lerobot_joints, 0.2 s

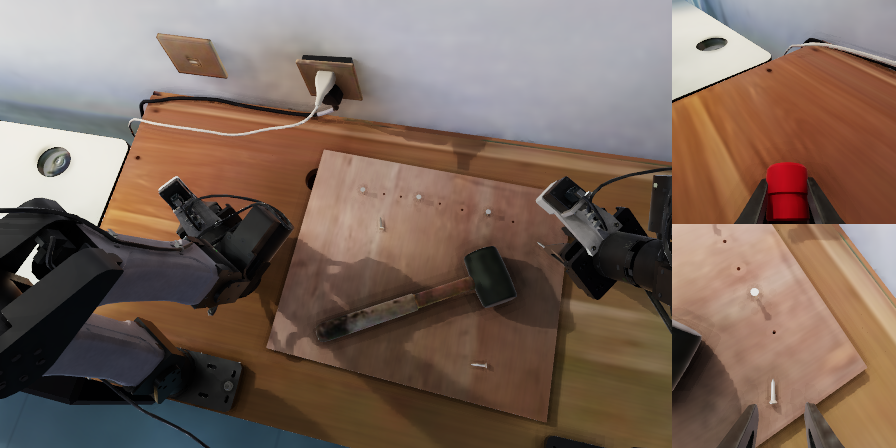R joints 9 80 38 -21 -21 -43, 287 -198 52, 36 42 -83, 83 -56 7, 35. L joints -29 92 17 3 -63 -69, 245 353 17, 56 71 -42, 78 -62 -2, 26. Camera 50 -1 709, 29 17 -94, 22 -97 -11
{"right_j1.pos": 8.9, "right_j2.pos": 79.7, "right_j3.pos": 38.3, "right_j4.pos": -21.2, "right_j5.pos": -20.6, "right_j6.pos": -43.2, "right_grip.pos": 39, "left_j1.pos": -28.9, "left_j2.pos": 91.7, "left_j3.pos": 16.5, "left_j4.pos": 3.1, "left_j5.pos": -63.1, "left_j6.pos": -69.4, "left_grip.pos": 28}

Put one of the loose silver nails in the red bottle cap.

{"right_j1.pos": 8.9, "right_j2.pos": 79.7, "right_j3.pos": 38.3, "right_j4.pos": -21.2, "right_j5.pos": -20.6, "right_j6.pos": -43.2, "right_grip.pos": 37, "left_j1.pos": -28.9, "left_j2.pos": 89.2, "left_j3.pos": 17.2, "left_j4.pos": -0.4, "left_j5.pos": -62.7, "left_j6.pos": -69.6, "left_grip.pos": 21}
